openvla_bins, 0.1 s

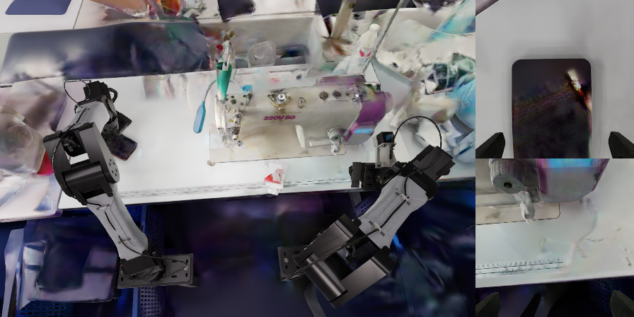R 369 34 753, 1 -17 99, 100 0 -1, 92. L -441 -78 931, -34 24 91, 49 -78 39, 91. Camera 828, -2 -46 -89

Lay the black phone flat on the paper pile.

128 128 128 128 128 128 255 128 130 132 128 128 128 254
